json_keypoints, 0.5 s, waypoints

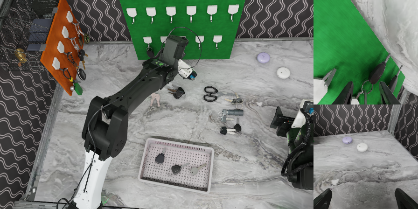R 364 -343 88, 93 -16 -33, -18 -98 -4, 90. L 589 72 124, 80 6 -59, -50 62 -61, 38. Camera -3 -1 868, 44 13 -89, 7 -99 -11
{"right": {"points": [252.4, -323.2, 127.6, 374.0, -288.5, 89.7, 353.7, -396.8, 85.6]}, "left": {"points": [492.2, 64.9, 194.6, 574.3, 90.5, 106.1, 603.1, 54.4, 141.4]}}

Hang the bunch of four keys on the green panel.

{"right": {"points": [252.4, -323.2, 127.7, 374.1, -288.5, 90.0, 353.8, -396.8, 85.8]}, "left": {"points": [440.7, 68.9, 230.4, 516.2, 90.4, 135.1, 550.9, 65.7, 174.8]}}
